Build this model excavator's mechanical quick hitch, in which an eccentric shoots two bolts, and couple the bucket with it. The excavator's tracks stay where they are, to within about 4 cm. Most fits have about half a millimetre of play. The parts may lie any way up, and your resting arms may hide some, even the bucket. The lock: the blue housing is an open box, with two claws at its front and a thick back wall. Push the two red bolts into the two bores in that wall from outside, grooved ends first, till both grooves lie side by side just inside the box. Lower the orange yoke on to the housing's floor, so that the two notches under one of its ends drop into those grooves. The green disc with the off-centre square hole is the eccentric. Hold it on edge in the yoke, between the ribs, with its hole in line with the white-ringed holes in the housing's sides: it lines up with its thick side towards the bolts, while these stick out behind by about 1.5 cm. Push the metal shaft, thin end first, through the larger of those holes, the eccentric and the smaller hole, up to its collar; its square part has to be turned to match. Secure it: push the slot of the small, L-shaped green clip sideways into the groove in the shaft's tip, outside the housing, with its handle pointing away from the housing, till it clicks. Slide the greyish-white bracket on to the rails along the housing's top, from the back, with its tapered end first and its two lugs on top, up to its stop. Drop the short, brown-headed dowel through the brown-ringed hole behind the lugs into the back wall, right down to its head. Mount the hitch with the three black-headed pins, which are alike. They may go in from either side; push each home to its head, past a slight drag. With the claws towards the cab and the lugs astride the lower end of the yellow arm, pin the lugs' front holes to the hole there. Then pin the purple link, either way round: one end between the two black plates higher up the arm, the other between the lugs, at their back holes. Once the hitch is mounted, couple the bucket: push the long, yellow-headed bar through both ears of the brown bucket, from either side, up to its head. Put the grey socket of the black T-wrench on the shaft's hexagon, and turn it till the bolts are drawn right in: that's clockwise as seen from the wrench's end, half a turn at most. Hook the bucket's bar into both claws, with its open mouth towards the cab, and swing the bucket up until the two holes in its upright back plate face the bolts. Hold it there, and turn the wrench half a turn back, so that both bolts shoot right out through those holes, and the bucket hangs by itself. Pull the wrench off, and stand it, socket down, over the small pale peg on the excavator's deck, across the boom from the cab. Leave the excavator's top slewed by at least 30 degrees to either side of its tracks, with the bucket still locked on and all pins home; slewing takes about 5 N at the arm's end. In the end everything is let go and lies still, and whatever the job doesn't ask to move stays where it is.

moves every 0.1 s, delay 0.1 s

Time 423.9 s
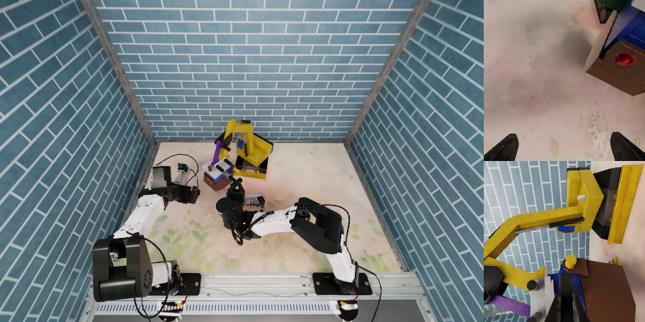C550 R499675372508510599494599491012 L447687368530575559594487469090

R485502507499504502490 L516481518530520491500
R488501505499503502490 L516482517530520492500
R490501505499502502490 L517485515529520492500
R493501503 L517487513528519492500
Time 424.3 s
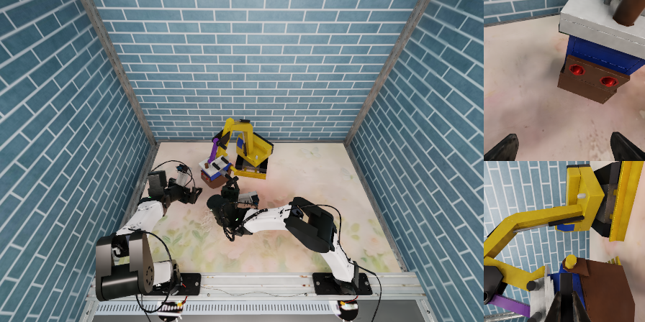C550 R495675374513510599494599491012 L450686373546557568587488452090

R495501503 L516486512528519492500
R496501502 L514488509526517492500
R496501502 L512489508524516493500
R496502502 L511491505521514494500
